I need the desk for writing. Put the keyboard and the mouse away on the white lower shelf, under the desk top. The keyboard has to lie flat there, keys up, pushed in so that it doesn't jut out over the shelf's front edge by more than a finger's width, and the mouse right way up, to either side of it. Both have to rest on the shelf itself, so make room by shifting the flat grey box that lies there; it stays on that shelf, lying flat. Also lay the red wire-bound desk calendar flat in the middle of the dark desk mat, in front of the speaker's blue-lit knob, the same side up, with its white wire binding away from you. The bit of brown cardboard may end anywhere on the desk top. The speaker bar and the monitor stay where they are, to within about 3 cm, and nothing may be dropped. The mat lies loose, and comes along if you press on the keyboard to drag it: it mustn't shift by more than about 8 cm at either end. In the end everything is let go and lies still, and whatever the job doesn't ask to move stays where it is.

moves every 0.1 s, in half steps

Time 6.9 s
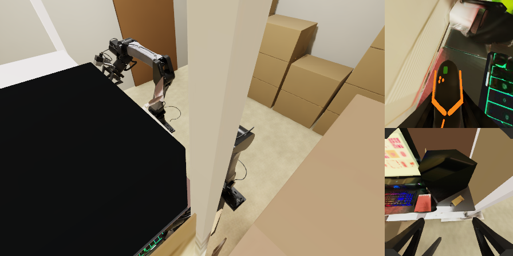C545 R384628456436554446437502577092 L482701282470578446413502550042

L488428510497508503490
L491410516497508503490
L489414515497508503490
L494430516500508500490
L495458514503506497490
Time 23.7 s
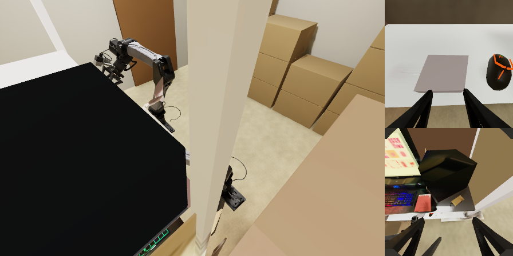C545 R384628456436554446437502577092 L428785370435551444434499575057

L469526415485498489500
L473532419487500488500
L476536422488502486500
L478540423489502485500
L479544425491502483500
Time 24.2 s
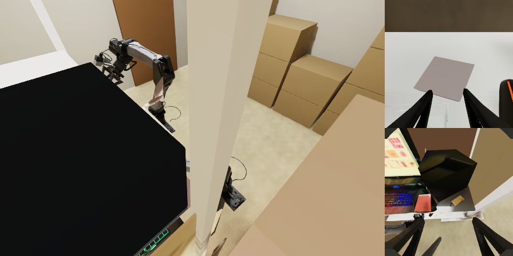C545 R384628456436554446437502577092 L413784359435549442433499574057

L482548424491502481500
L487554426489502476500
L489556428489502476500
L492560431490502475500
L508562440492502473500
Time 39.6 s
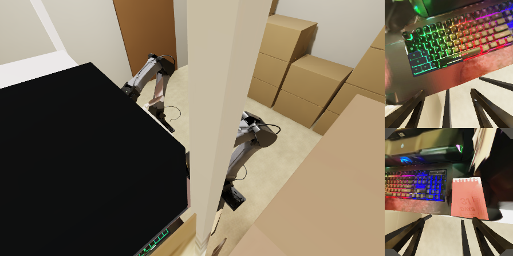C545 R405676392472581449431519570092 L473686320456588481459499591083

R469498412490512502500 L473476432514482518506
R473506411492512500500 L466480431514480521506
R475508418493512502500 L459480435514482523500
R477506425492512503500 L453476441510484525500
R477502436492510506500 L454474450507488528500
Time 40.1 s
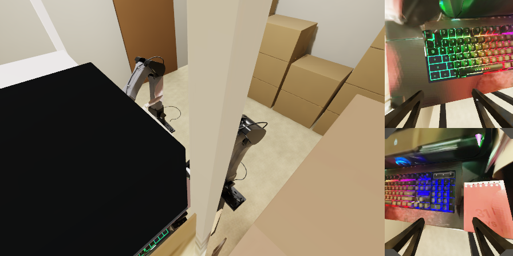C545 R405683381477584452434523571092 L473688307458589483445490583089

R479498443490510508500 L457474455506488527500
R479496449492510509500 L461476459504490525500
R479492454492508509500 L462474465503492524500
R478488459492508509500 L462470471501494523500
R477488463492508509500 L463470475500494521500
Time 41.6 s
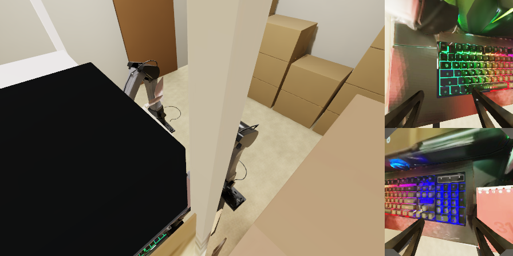C545 R406689371479585452437525573092 L471691297454587484436480574089

R482486481495504512500 L476472491497500516500
R481484480495504512500 L476472491497500516500
R481486483495504512500 L474472493495502514500
R481486483495504512500 L474472493495500514500
R482486481495504512500 L474472493495500514500
R482486481495506512500 L474472493495500514500
R481486483496506510500 L476472491495502514500
R482486484496504510500 L474472493495502514500
R482486484496504510500 L477474493496502513500
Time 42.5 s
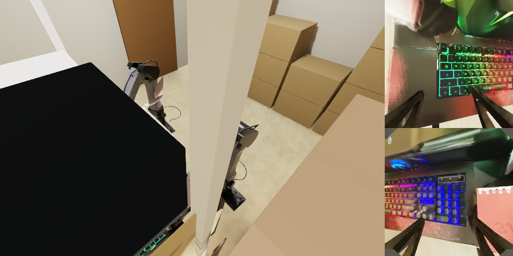C545 R406689371479585452437526573092 L470690297453587484436479574089

R482486484496504510500 L478474494496502513500
R482486484495504509500 L478476494496502513500
R481486483495504509500 L481476494495500512500
R482486484496504510500 L481476494496500510500
R482486484496506510500 L483478495496500510500
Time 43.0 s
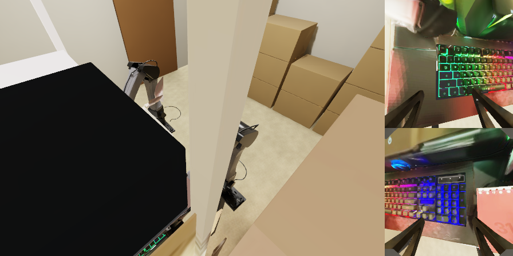C545 R406689371479585452437526573092 L470690297452586484436478574089

R482486484495506509500 L483478495496500510500
R482486484496504510500 L483478495496502510500
R482486484496504510500 L483478495496502510500
R482486484496504510500 L483478495496502510500
R482486484496504510500 L483478495496502510500
R481498483495506512500 L483486495496504510500
R481508483496508513500 L484496494495506512500
R481528483498510514500 L487516496495508509500
R485546487498512514500 L494536497496508507500
R487552494499510513500 L502554504497508503500
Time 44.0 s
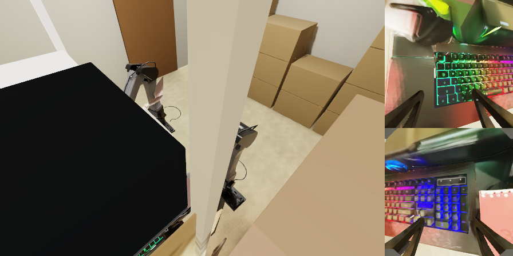C545 R406693370477585452437524574092 L466690295447583483439476575089

R487548496498510511500 L508560510
R485528489496508513500 L501544511499502499500
R487516485495506512500 L495532512497498500500
R489498474492506512500 L491518516
R490488467493506510500 L494516522
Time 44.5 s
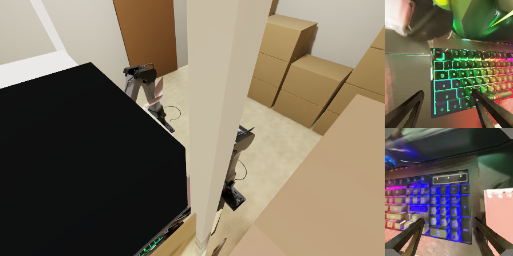C545 R405698369475584452438524574092 L465695296445582483440476576089

R497484462490502508500 L494514527501500499500
R501478455486500506500 L494514530503502500500
R508472450483496504500 L494514533504504501500
R517468440479490502500 L493512537509508502500
R524466444479488500500 L494508546510512504500
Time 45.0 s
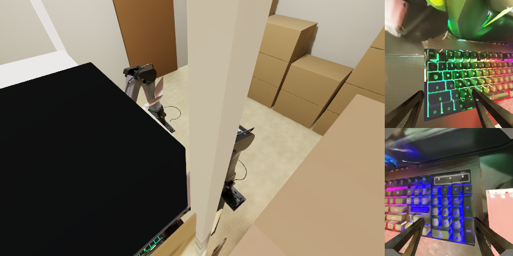C545 R406698368474584452438524575092 L463695298445581483440475576089

R533464446477486498500 L492502550512514508500
R542462457477486498500 L503502559513514506500
R552462466476486497500 L516502569514514505500
R566462478476486497500 L534506582514512502500
R573462488476486497500 L545510590517512499500
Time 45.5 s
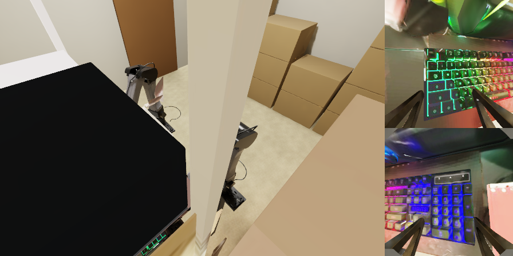C545 R409698370474583451437523574092 L467695301445581482440476576090

R575464492477486495500 L548512593518512501500
R572464492477488495500 L545510590518512501500
R572468498480488495500 L544512589517512502500
R572474504481490494500 L544512589517512502500
R571472502481490494500 L545514587517512502500
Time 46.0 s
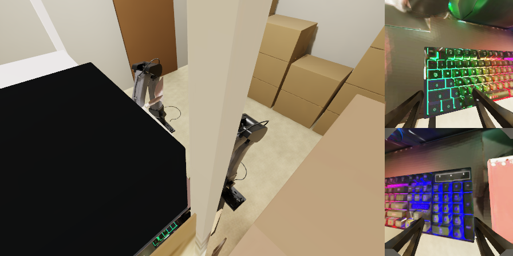C545 R419698377475583451435523573093 L476695308445581481439476576090

R569472501481490494500 L545514587517512502500
R565472500481492494500 L542516584517512502500
R562472497480492492500 L542516582518512501500
R552470488480492492500 L535518575520512502500
R542470481478494494500 L527518568520512502500
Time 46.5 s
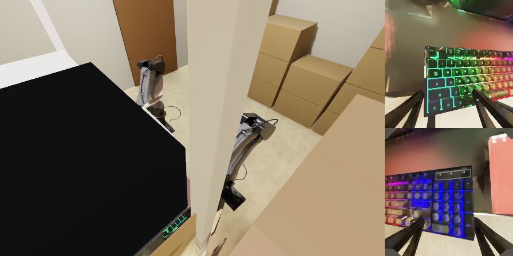C545 R427698384476584451435523572093 L484695315445581480439476575090

R526474478481496497500 L517520556517512499500
R516478479484498499500 L512520546515510498500
R501484490490502502500 L511518529511506497500
R487490502496506507500 L515516516505502494500
R480474501495504506500 L514500505503502497500
R474456498493504507500 L512484492499502499500
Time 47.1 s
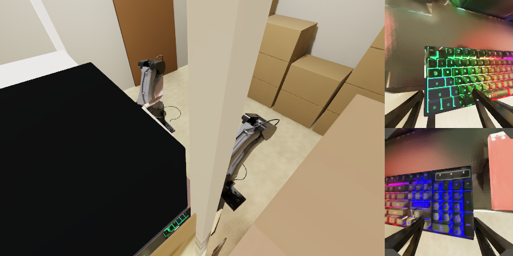C545 R427697385476584451435524572093 L486695315445581481438476575090

R482446502496500507500 L517470491500502497500
R487442502500496508500 L515454487500504494500
R504452498505486515500 L513440495494512492500
R517466496510480522500 L513438504491520489500
R527480494511472532500 L512434511484530488500
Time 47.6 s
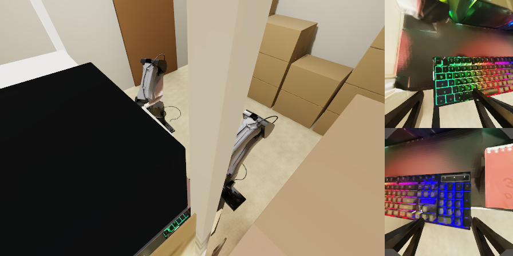C545 R429691385477584450430521568093 L485683311445580478441480578090

R529482489512468540500 L512434511477536487500
R520478483508468548494 L509434511474540487500
R515478484505470551494 L509438511472542486500
R513480482504470552494 L509452511477536487500
R512480481504470552500 L510468512483528490500
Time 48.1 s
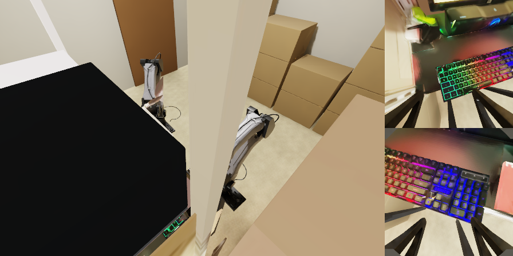C545 R439690383472581449412500548085 L484669310443578476457496590090

R512482478503470554500 L512490514491520489500
R512480475501472555500 L512498514497512492500
R514478472500472557500 L509500511497508494500
R514476470498474555500 L508500510498506496500
R514472467497474557494 L506500508
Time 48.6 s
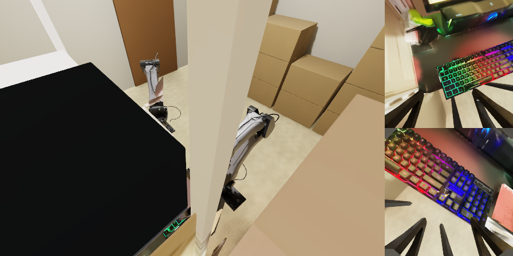C545 R445691381466577446407477527084 L485668311444579477462500593090

R512468463494476557494 L507500507
R515464457493478558495 L506500508
R516460453491478557500 L506500508
R519458447490480559500 L505498507
R520458445490482559500 L506500505
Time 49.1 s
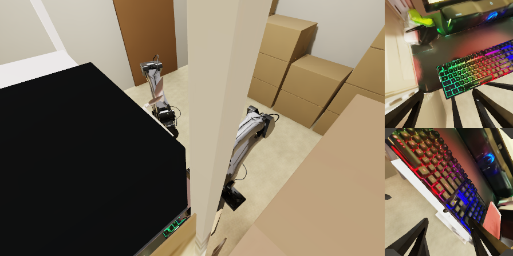C545 R452692377455567441415447504077 L485668311444580477463500593090

R521460444490484559500 L506498505
R523462445490486559500 L505500507
R522466447492488560494 L506500508
R523470448492488560494 L505498507
R524476449493490561494 L505498507
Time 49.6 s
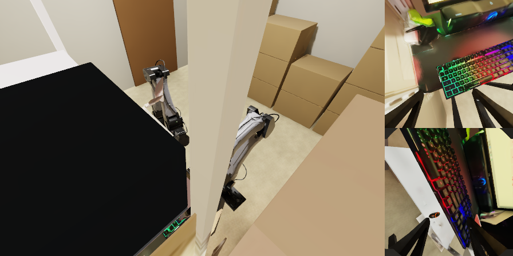C545 R458692370447556436433426491072 L485668311444580477463500593090

R525478452493492561500 L505500507
R525482455493496561500 L505498507
R522482461491498557500 L506498505
R517480469490502547500 L506500505
R512478478491504540500 L506500505
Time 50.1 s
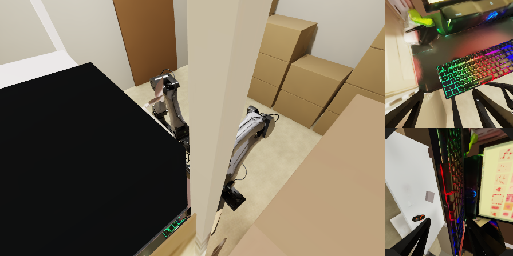C545 R464697363438540433463409481069 L485668311444580477463500593090

R510478483489504536500 L505498507
R509482484490504532500 L505498507
R509486490492504530500 L505498507
R509484490490506526500 L505500507
R509484490488506525500 L505500507
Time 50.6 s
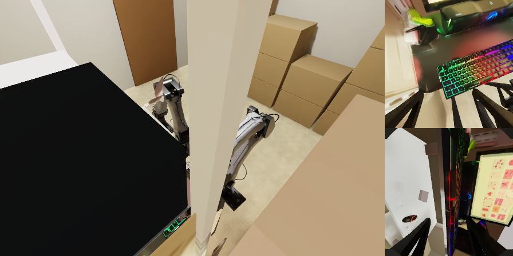C545 R466698361434533432475405479069 L485668311444580477463500593090

R510486492491506524500 L506498505
R505486494491506522500 L506500505
R503482497490506517500 L505500507
R501478499488508513500 L505500507
R500478500488508510500 L505498507
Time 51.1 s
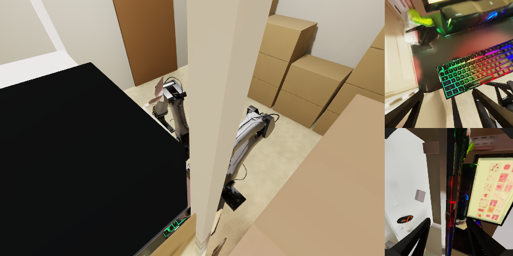C545 R467698360433528431482404479069 L485668311444580477463500593090

R499482501489508509500 L506500505
R499484501491506510500 L506500505
R497484503491506510500 L506500505
R500484503491506510500 L505500507
R497486506492508509500 L505500507
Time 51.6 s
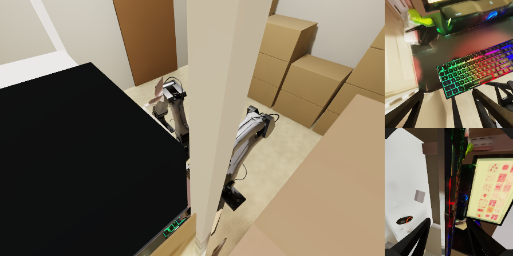C545 R467698359433527431482404479069 L485668311444580478463500593090

R497488506492508509500 L505498507
R497488506492508509500 L505498507
R497486506492508509500 L504498504
R496486504492508509500 L504498504
R496486504492508509500 L504496504
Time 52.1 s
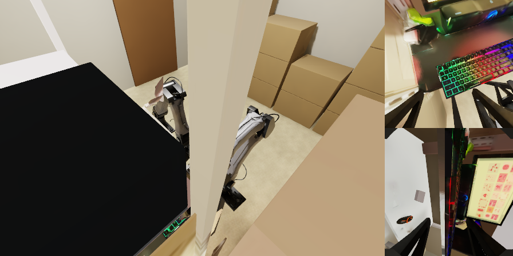C545 R467698359433528431482404479069 L485669311444580478463500593090

R497486506491508510500 L503498506
R497486506491508510500 L503498506
R497486506492508509500 L503496506
R499488504492506509500 L504496504
R497488503492506509500 L504496504
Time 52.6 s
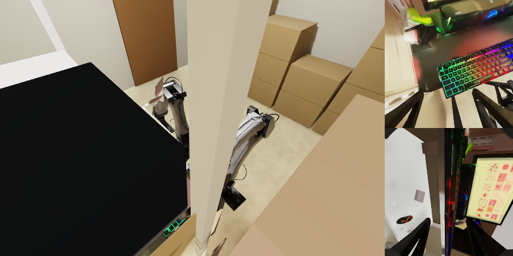C545 R467698359433527431482404479069 L485669311444580478463500593090

R497488503492506509500 L504496504
R499488504492506509500 L503496506
R497488506492506509500 L502496504
R497488506492506509500 L502496504
R497488506492506509500 L503496503
R497488506492506509500 L503496503
R497488506492506509500 L503496503
R496488504492506509500 L503496503
R496490502493506507500 L503496503
R496492502496504504500 L502496504
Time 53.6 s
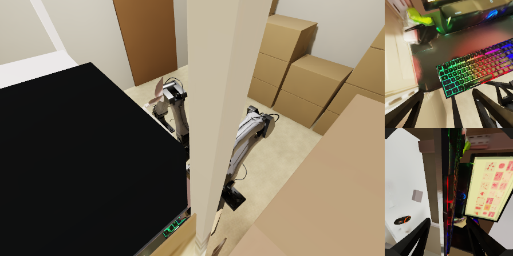C545 R467697360431524432485403482069 L485669311444580478463500593090

R497494500 L503496506
R500494500 L502496504
R500496500 L503496503
R494500497 L503496503
R487506496501502501500 L503496503
R474518490504500501500 L502496504
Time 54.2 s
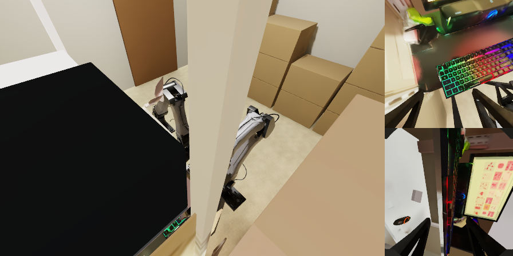C545 R467697359431523431485403483069 L485669311444580478463500593090

R460530485507500501500 L502496504
R451534480507498501500 L503496503
R449532473507498498500 L503496503
R462520465503496497500 L503496503
R471510460500494494500 L502496504
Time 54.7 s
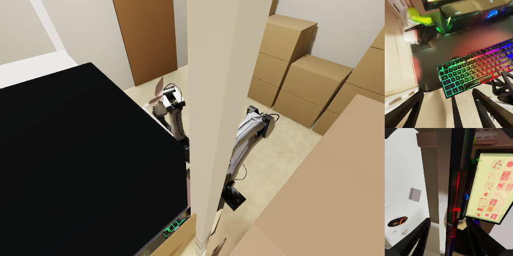C545 R459702356429523433487403480069 L485669311444580478463500593090

R481506464498494496500 L503496503
R486504468497494494500 L502496504
R493502475498494496460 L503496503
R496500480500494494460 L502496504
R498500485500496494460 L503496503
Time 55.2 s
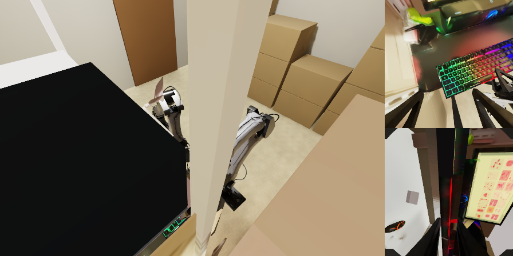C545 R457701352429521433487402483030 L485669311444580478463500593090

R498510490504494496470 L502496504
R498514490508492497475 L503496503
R498516490508492497475 L503496503
R500516492508492497475 L503496503
R498512490507492495490 L502496504
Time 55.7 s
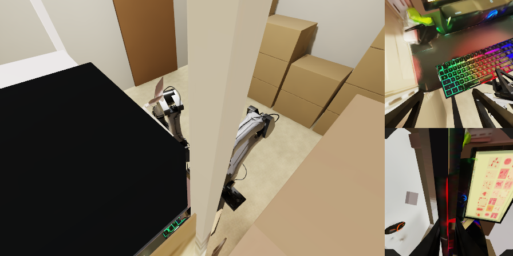C545 R457700352428520433486402486025 L485669311444580478463500593090

R497506489504494496490 L502496504
R497480486494498495490 L502496504
R495454485487500494490 L503496503
R492428490481504494490 L503496503
R491406495479506497478 L503496503
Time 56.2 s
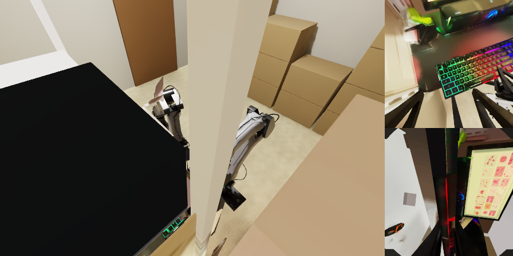C545 R457696352427517433486402490020 L485669311444580478463500593090

R493390496477504495480 L503496503
R493374499473504494481 L503496503
R494372497470504492481 L503496503
R494382497468506490490 L502496504
R491410498473506491490 L502498504
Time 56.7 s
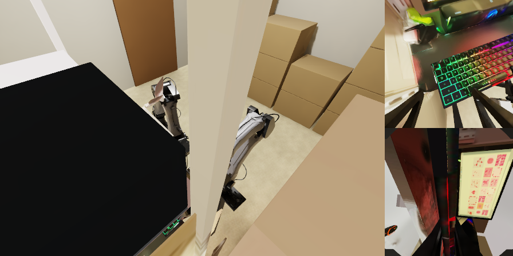C545 R457685351428514432487401492020 L485669311445580478463500593090

R489432501476508491490 L503498503
R490440502476508491490 L503498503
R489438501474508490490 L503498503
R489438501474508490490
R489438501473508489490
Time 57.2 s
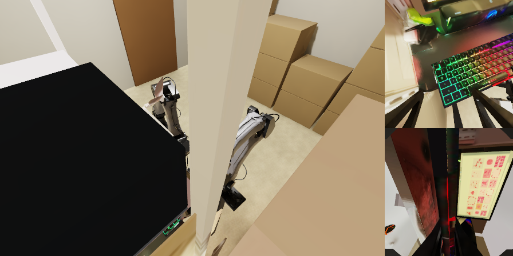C545 R457685351428514432489401491020 L486668311444580478463500593090

R489438501473508489490
R489438501473508489490
R490438499473508489490
R490438499471508487490
R490438499471508487490
R496438502472508486490
R502438504474508484490
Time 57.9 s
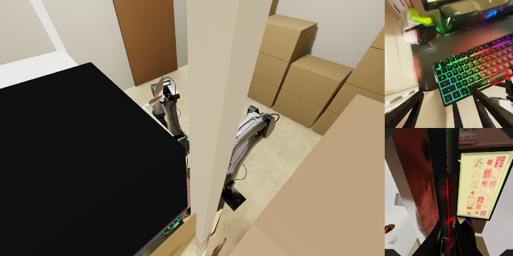C545 R457685352428515432489401490020 L486668312444580478463500593090

R507428507476508481490
R515416508476508478490
R520410510476506476490
R523414510479504476490
R519420517483506477490
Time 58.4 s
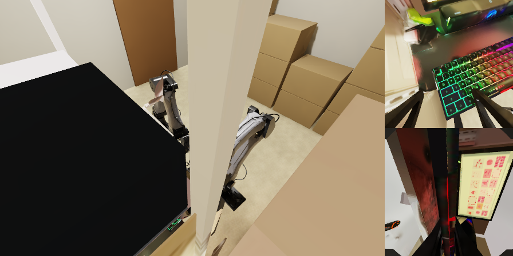C545 R460681355430520431484402488020 L486668312444580478463500593090

R517428523488506478490
R515432528489506479490
R516432530491506481490
R516432533492506479490
R517430535495508479490
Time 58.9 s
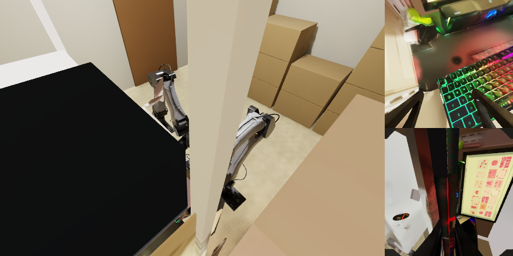C545 R465679360433531432477405480020 L486668312444580478463500593090

R519434542497508476490
R519440547502506474490
R521466557509508473490
R521488560516508471490
R512484543509510478490
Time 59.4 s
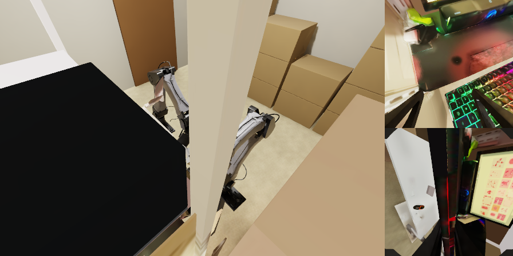C545 R472681370440552439461415465020 L486668312444580478463500593090

R503496535508510485490
R494508530507510490490
R496522529508510491490
R499538531511508494490
R500556527510506492490
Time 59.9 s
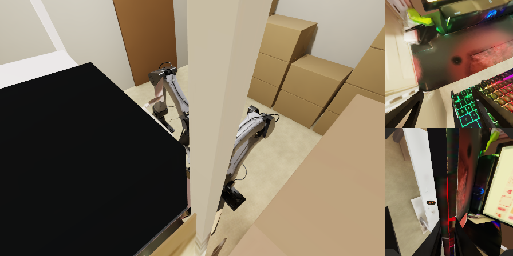C545 R475689376445564447451424458020 L486668312444580478463500593090

R501568520507506493490
R502568510500506492490
R500568494490506496490
R495566485483506501490
R489554482480504507490
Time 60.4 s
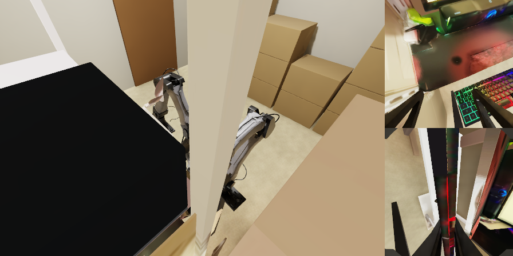C545 R475706379446570453448428453020 L486668312444580478463500593090

R483552477478504510490
R477550471477502514490
R473548467475502518490
R474544455470502521490
R477538442464504522490
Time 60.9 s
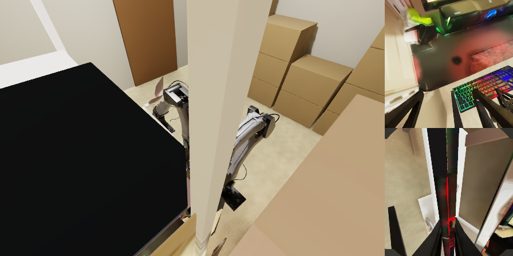C545 R475726378445567450451426454020 L486668312444580478463500593090

R478528434463504520490
R477526430460506520490
R477522425459506522490
R474520428457506523490
R468522428459508525490
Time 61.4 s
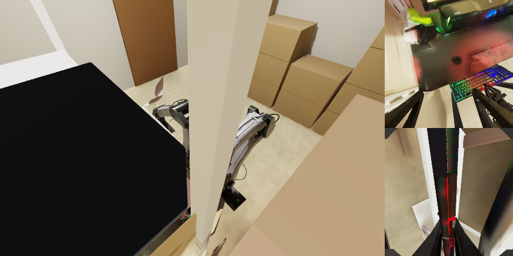C545 R472743372441558444457419461020 L486668312444580478463500593090

R461520427459508527490
R461514427460510526490
R458506421460512526490
R456502417460514526490
R458498416459514525490
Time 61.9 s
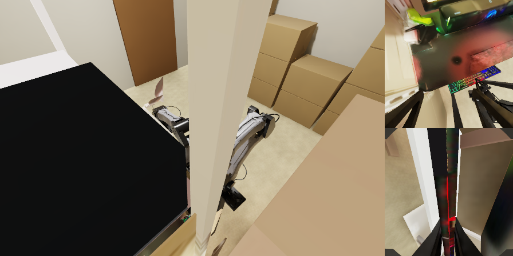C545 R467756363437548439464412468020 L486668312444580478463500593090

R453494414460516523490
R449492416463516523490
R449488416464518522490
R449484413464520519490
R448480412464520519490
